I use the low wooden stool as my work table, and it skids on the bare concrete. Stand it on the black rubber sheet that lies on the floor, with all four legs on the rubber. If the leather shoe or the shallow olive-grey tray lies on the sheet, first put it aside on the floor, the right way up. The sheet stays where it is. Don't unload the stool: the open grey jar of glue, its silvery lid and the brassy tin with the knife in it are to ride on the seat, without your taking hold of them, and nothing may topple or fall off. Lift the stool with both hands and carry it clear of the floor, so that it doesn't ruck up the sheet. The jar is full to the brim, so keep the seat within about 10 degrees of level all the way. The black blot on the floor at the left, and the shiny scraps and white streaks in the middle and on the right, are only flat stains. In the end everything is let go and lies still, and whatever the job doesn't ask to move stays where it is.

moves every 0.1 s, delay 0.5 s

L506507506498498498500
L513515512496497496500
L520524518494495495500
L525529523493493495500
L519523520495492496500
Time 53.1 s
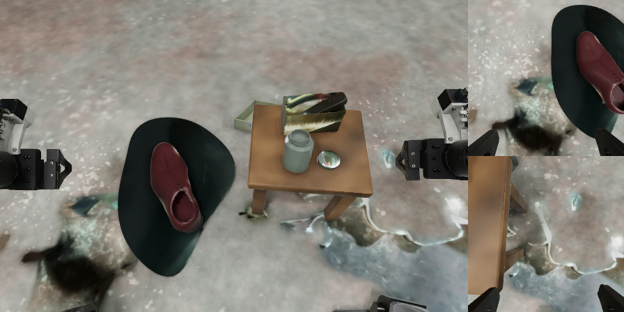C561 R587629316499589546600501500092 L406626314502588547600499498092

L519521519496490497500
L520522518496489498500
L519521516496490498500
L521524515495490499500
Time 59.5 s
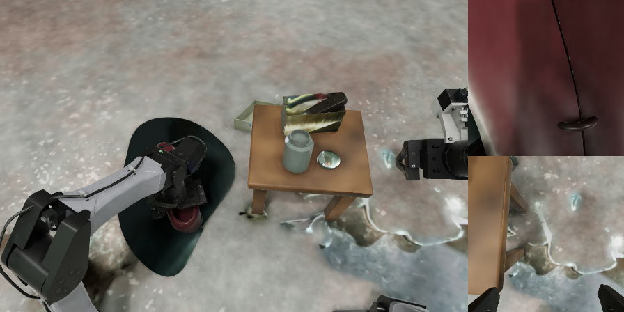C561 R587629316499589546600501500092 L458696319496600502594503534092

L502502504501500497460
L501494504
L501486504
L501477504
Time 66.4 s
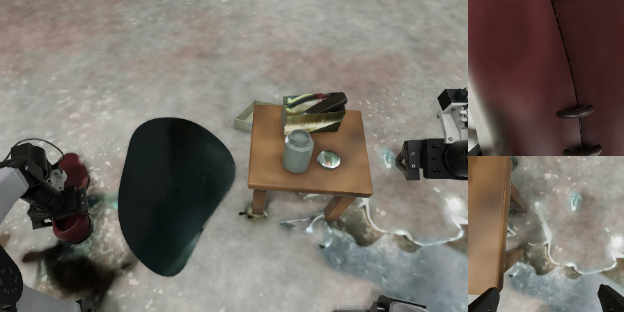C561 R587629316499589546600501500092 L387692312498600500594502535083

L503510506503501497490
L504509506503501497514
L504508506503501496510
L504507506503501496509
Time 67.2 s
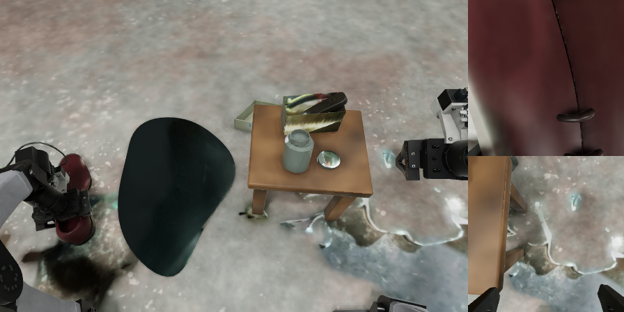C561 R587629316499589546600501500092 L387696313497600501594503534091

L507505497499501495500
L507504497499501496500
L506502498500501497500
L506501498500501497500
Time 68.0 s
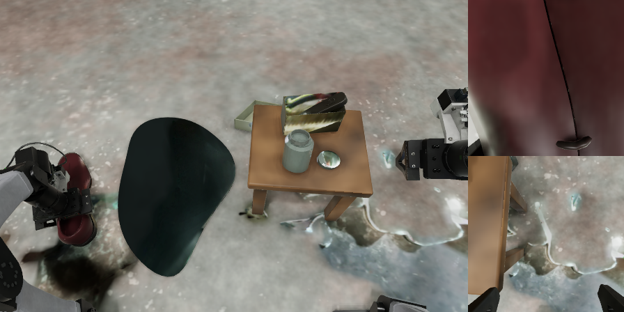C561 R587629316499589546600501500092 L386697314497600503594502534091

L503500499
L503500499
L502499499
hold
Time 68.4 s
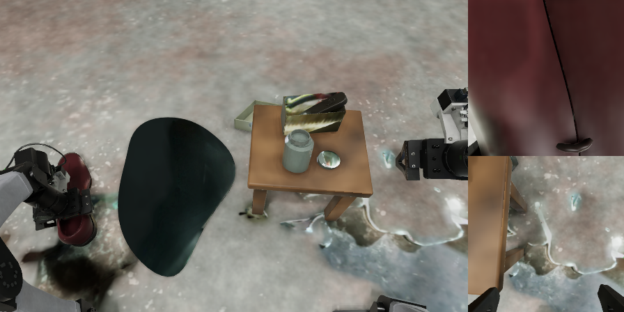C561 R587629316499589546600501500092 L386697314498600504594500534091

hold
hold
R500502509503503504500 L500490498503499502500
R499504518506506508500 L500481497506500503500
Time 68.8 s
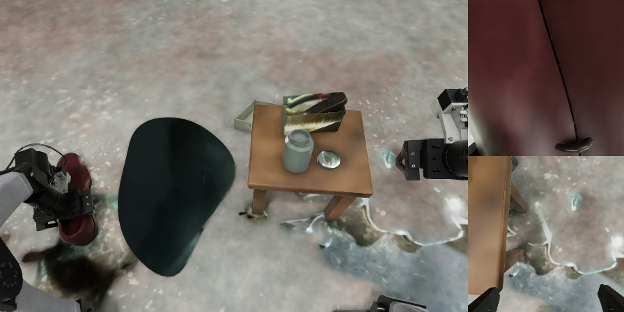C561 R587629316499589546600501500092 L387697314500600504594499534091

R498507530509510514500 L501472497509500504500
R498508538512513518500 L498463499512499507500
R498506543515514521500 L495454501516499509500
R498504546516514523500 L494448501518499510500
R498500536513509518500 L492461500513499509500
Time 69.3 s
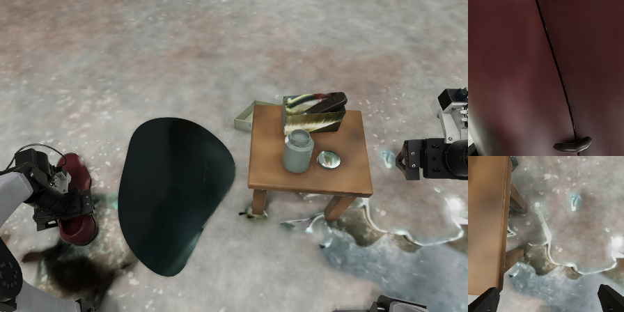C561 R587630317499588547600502498092 L388697313501600505594498534092

R498497533513508517500 L492462499512498509500
R497497531513507516500 L492463499512498510500
R497499529512507517500 L491458499514498510500
R498499530513507519500 L494453509519497509500
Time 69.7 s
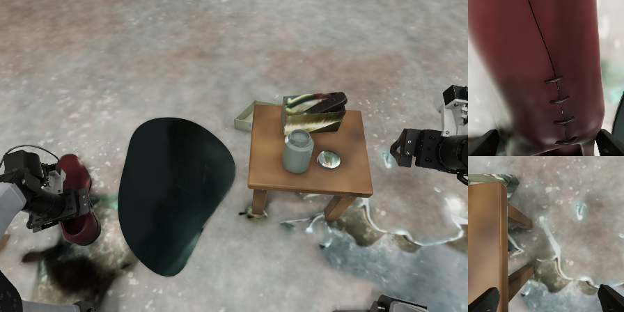C561 R588635326493583556597518485092 L389686313498598520594495533092

R500498533514508521500 L498454517522496507500
R499496527512505517500 L497466517518496506500
R499495525512504517500 L502474529519494502500
R498494524512503517500 L507481539520493499500
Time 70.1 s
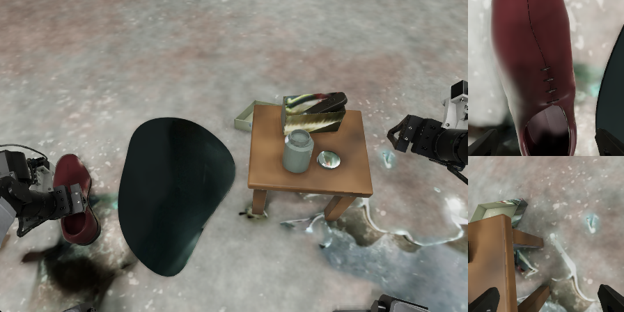C561 R589636333488576564592533479092 L390675313494594532595495532092

R499496522511503516500 L509484543520493497500
R499496521511503517500 L512483546522492495500
R499496520512503517500 L513482548522492492500
R500496518511502517500 L514483547521492492500
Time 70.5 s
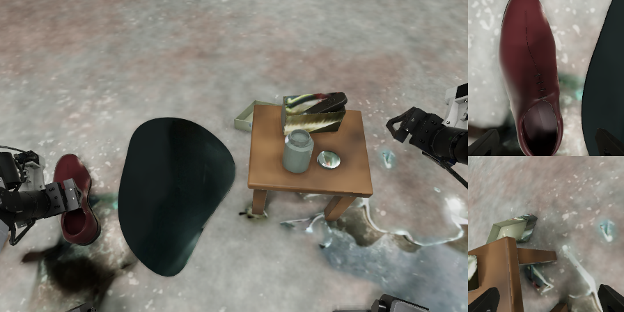C561 R590637340483568572584548475092 L393667315494589545595491531092

R500495517511501517500 L517481547522493490500
R500492516512501517500 L520480546522493489500
R499494514511500516500 L519479543521494489500
R498495512511499516500 L522476542521494488500
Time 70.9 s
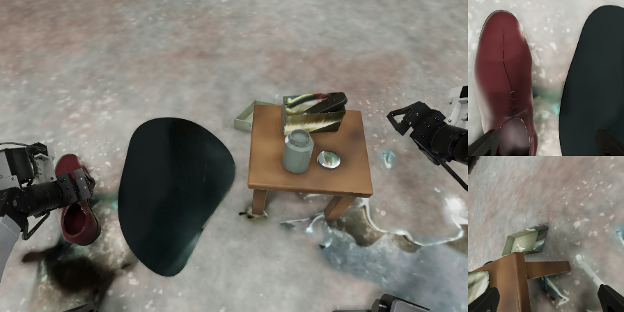C561 R591639344478559578575561474092 L401667323501583555593479530092

R499493511511499516500 L524475541521495486500
R499493509510498515500 L523475538520495487500
R499493507510498515500 L526474536519496486500
R498494505510497516500 L529472534519496484500
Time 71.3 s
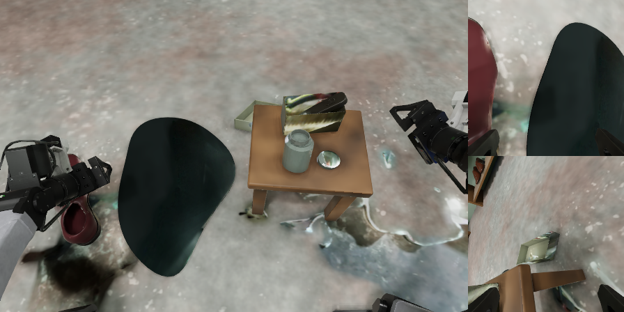C561 R592641347474550583563574476092 L411667332511576564589463528092

R497495503509497514500 L527472531518497485500
R497494501509496514500 L529471529518497484500
R497493500510495514500 L531469527517498482500
R497494499509495513500 L529470525516498484500
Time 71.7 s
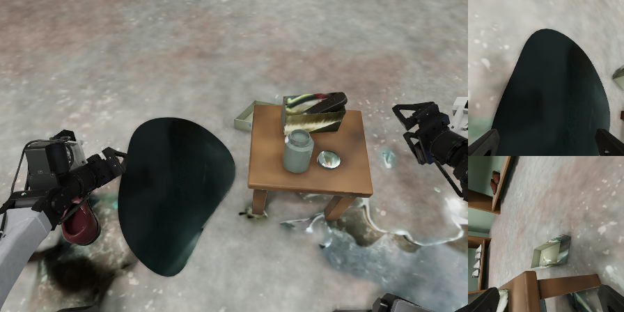C561 R592641349469540586552583480092 L421666338523568570582448524092

R496495497508494513500 L531468522516499482500
R495494495508493513500 L534468520515500481500
R495495494508494512500 L530468518514500483500
R494496491507493512500 L532467515514501482500
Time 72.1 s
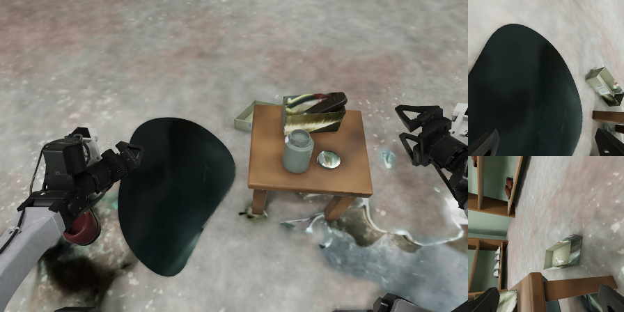C561 R592642349465531588540590484092 L433665341535559573573434518092

R493497489507492512500 L534465512513501480500
R494496490507493510500 L530467511513501482500
R493497487506492510500 L532466508512502481500
R492497485506491510500 L533465506511502479500
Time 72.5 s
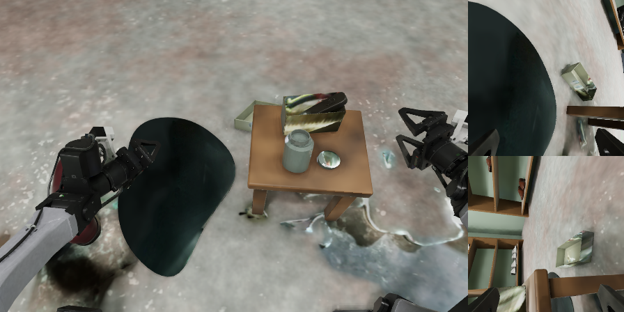C561 R592643348460522589528595489092 L445663343548549573561422512092

R493497486505492508500 L530465505511502481500
R492499483504491508500 L531465501510503480500
R490500481504490508500 L532463499509504479500
R491501482503491508500 L528464499509503481500
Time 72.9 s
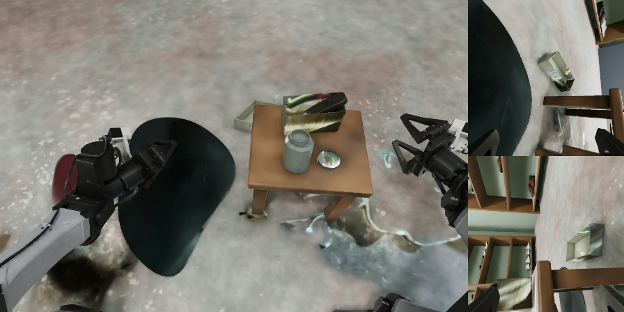C561 R591645345455514588517598493092 L456661341559540570549413508092

R488501481503490507500 L529464495508505480500
R486501481503490506500 L530464492507505479500
R487501482503490505500 L526466493507504481500
R483500487502490504500 L529465494507505481500
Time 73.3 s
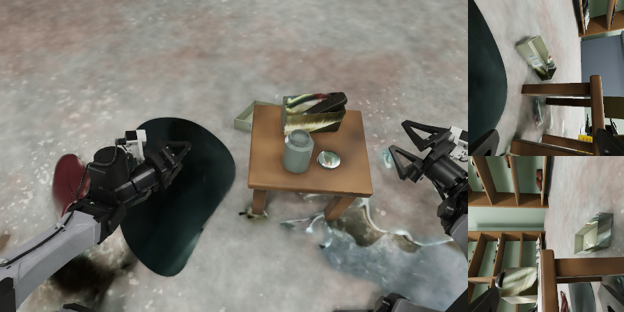C561 R590646341450508586508600496092 L467659338571530564534406506092

R480498491502489502500 L532463495506505481500
R480499494502490501500 L529465497506504482500
R476501496501489501500 L532466506507502485500
R471502498501488501500 L534465516508500486500
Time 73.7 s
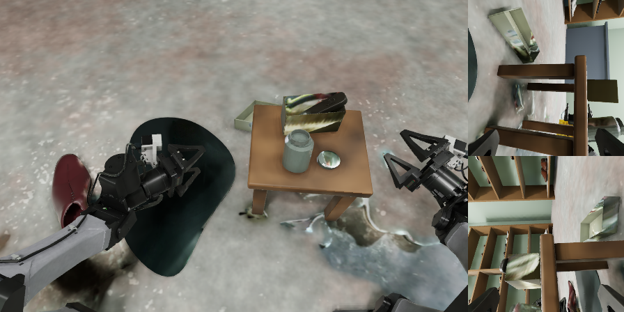C561 R587648336444503583500600497092 L478657332580521556521402507092

R476502498501490501500 L527463520509497488500
R476501498501491500500 L526460527511495489500
R478501499501491500500 L522459531512493490500
R479501499501492500500 L519462532512491491500
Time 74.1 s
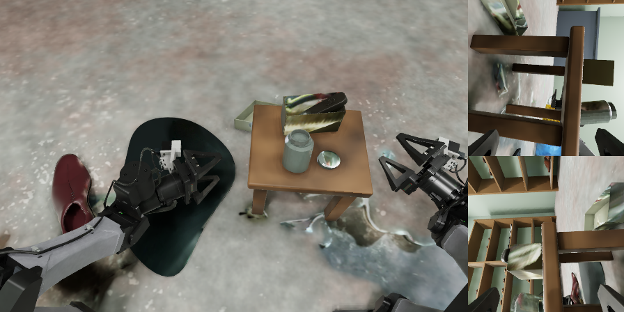C561 R583647335439501579499600498092 L488656327587514547511401510092

R481501500501493500500 L517466530511491492500
R484499501501494499500 L514467528510491492500
R485498501502494499500 L513467529510491492500
R487498502502495499500 L510468527509491492500
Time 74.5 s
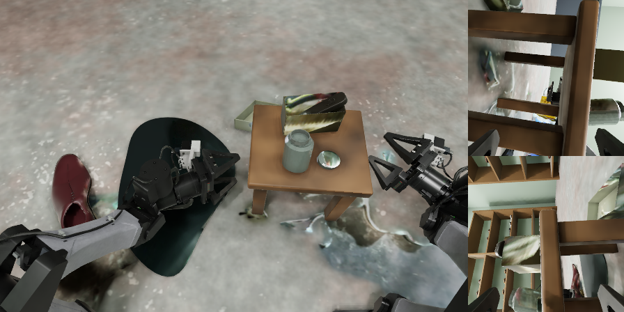C561 R576647336432500573498600498092 L499656329590512541508401511092

R490498503502496499500 L507470524509491493500
R491497503502497499467 L506471523508491493468
R492495504503498499468 L505472522508491493468
R492495504503498499483 L506473522508491493482
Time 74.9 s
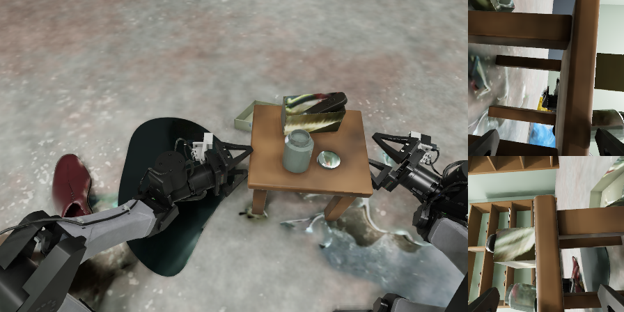C561 R571648336428500569497600497092 L505655333591511541507401509092

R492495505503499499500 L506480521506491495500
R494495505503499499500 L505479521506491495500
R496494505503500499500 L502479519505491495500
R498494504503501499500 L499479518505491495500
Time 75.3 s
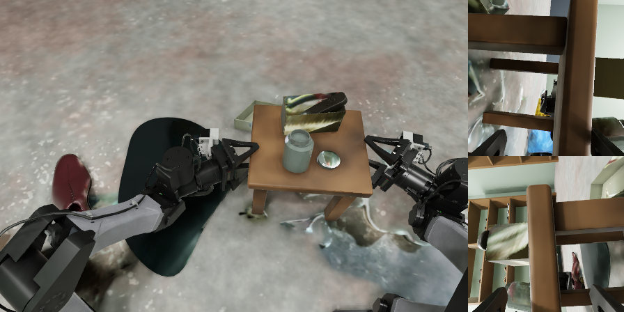C561 R568648336426501567497600496061 L508653335591508542505400507061

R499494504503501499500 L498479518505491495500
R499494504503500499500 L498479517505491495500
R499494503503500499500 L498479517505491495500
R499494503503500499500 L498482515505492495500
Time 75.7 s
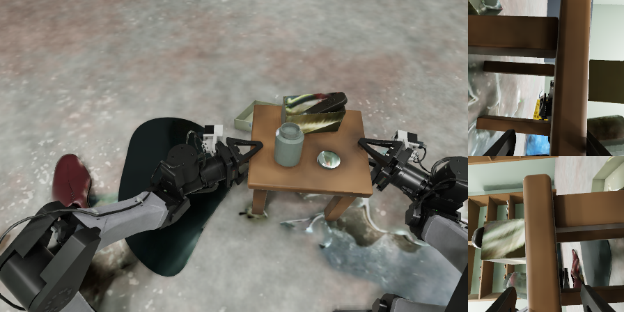C561 R566649336424501565497600496061 L511653336590508542505400507060

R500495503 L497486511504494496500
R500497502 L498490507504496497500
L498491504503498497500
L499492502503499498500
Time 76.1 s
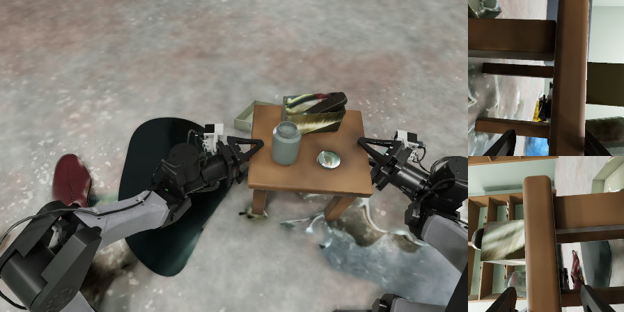C561 R565648336425500566497600496061 L511651338589506544504400506060

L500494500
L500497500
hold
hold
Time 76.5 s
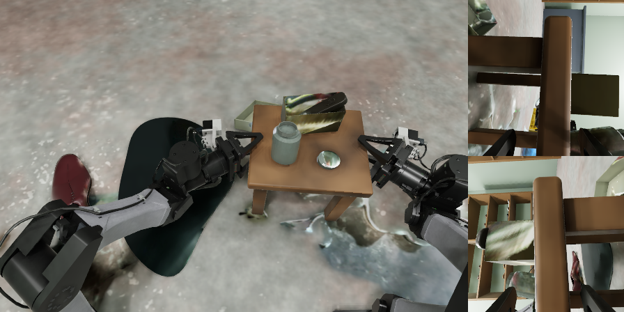C561 R565647337425499566498600499061 L510649341587504549502400504060

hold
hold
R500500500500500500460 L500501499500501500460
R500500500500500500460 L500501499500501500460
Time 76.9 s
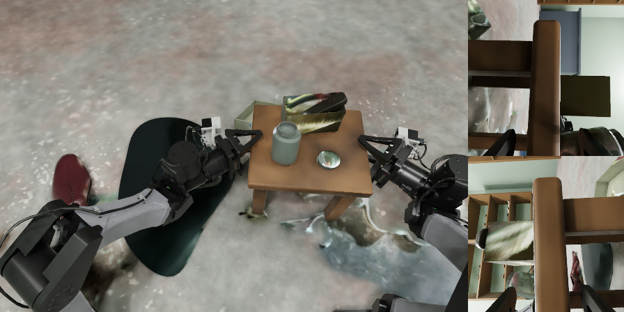C561 R565647337425500566498600499061 L510648341587502550500400503060

R500500500500500500460 L500501499500501500460
R500498499501500499474 L500497499501501500474
R500498499501500500474 L500497499501501500474
R500498499500500500474 L499497499501500500474
R500495499 L499495499
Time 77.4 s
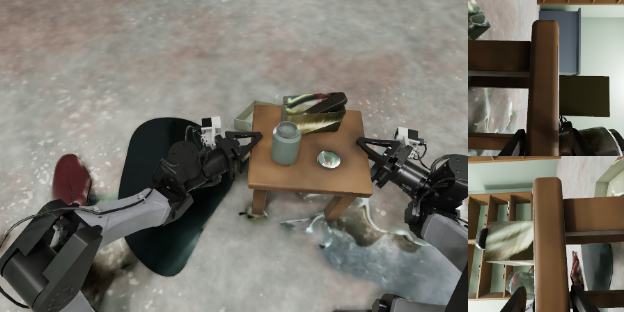C561 R565648337425500566498600498026 L511649341587502549501400503026

R501491500501500500490 L499492499
R501486500 L499487500502500500490
R501481500502500499490 L499482500
R501476499 L499477499503500499490
R500471499504500500490 L499472498504501499490
R500466498504500500490 L499467497504501499490
R500461498505499500490 L498462497505501499490
R500455497506499500490 L498457495505501499490
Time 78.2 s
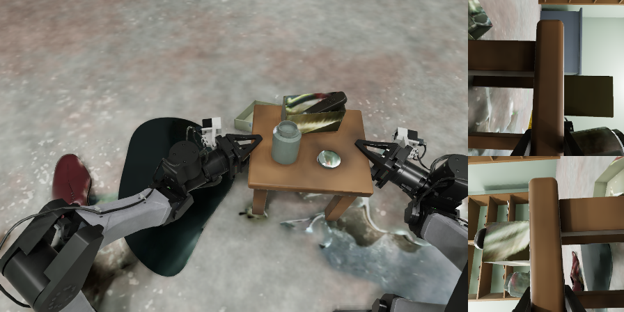C561 R566648337425500566498600497026 L511649341587503550501400504026

R500451497507499500490 L498453494506501498490
R500448497509499499490 L498451493507501498490
R500445497511499498490 L498448494509501497490
R500447497512499498490 L497450494510501496490
